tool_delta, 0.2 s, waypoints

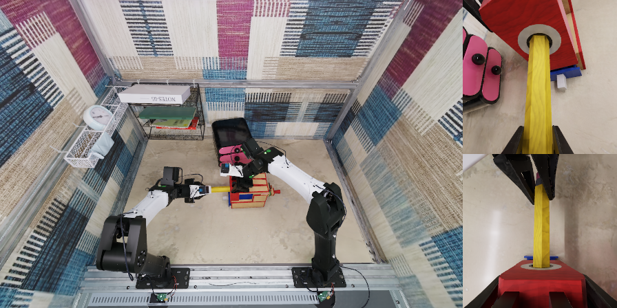R 13 752 438, -60 80 -4, -6 1 100, 76. L -112 800 431, 75 57 35, 5 47 -88, 25. Camera 911, 1 78 63, 100 -1 0

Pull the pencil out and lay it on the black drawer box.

R500500500500500500459 L489502483500500500475
